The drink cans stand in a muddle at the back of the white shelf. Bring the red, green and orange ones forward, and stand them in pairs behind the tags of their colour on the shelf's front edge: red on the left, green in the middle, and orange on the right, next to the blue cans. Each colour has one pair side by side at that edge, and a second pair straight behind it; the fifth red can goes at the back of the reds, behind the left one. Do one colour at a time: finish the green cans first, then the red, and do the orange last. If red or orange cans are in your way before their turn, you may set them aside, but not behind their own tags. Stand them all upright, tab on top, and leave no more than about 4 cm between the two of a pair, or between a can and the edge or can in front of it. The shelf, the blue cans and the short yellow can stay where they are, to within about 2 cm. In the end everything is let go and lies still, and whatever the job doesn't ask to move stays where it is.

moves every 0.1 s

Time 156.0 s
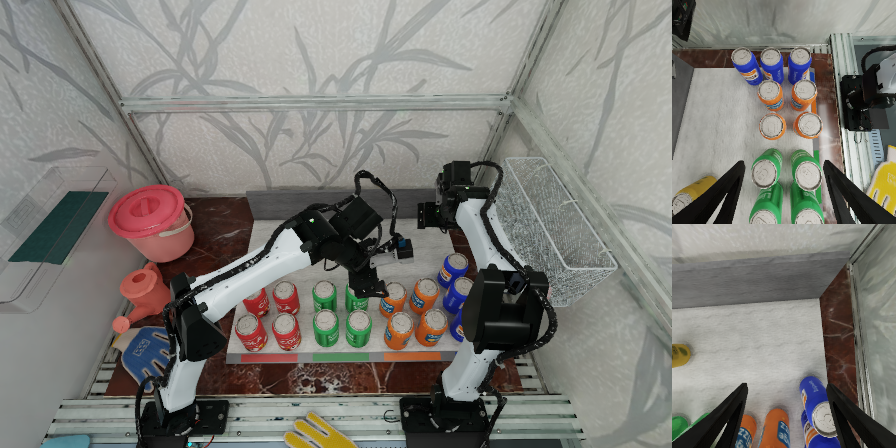C551 R570677393505586551600498494080 L527661341562579505505502400077

L487512499497499506500
L488509499497499506500
L492505499498500504500
L496502499
hold
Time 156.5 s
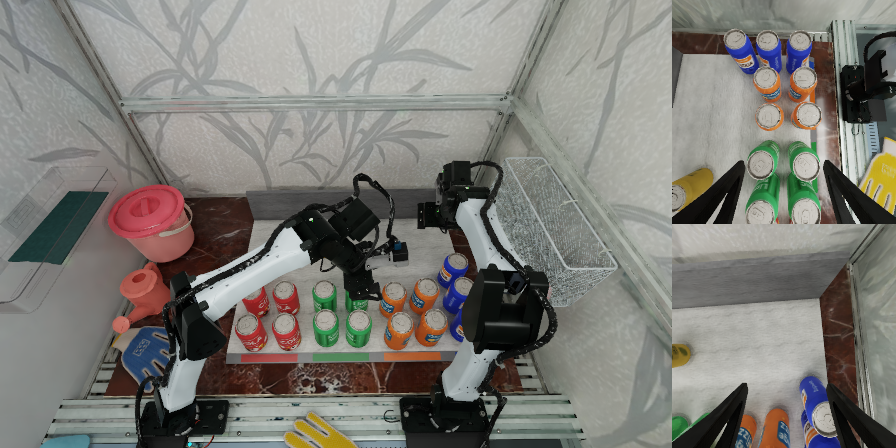C551 R570677393505586551600498494080 L523664341557582502506499400077

hold
L502498501
L502498501
L502499502
L502499501
L502499501
L502500501
L502500501
L502500501
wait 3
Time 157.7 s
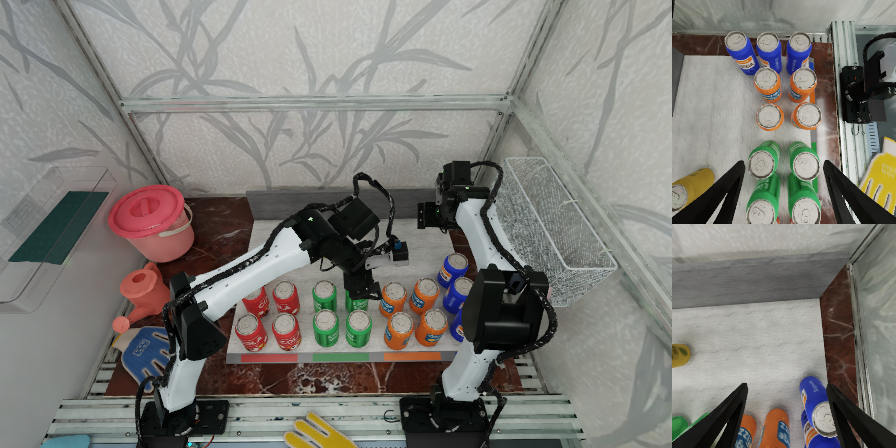C551 R570677393505586551600498494080 L523664341557582503505499400077

hold
hold
hold
hold
hold
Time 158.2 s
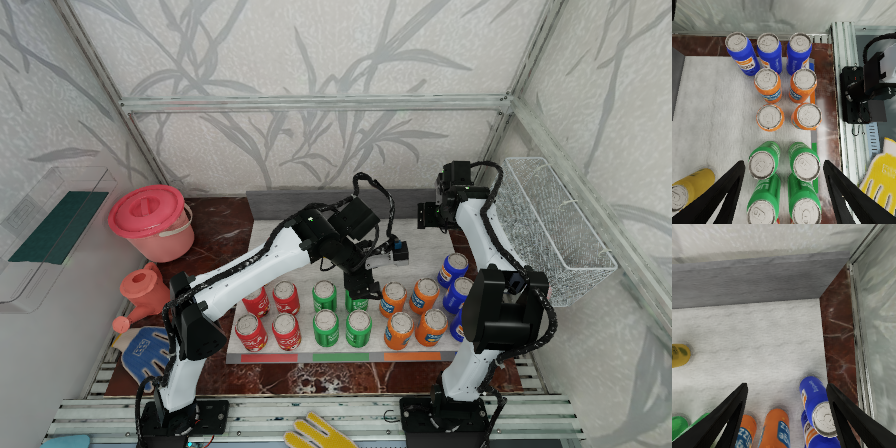C551 R570677393505586551600498494080 L524663341558582503505499400077

hold
hold
hold
hold
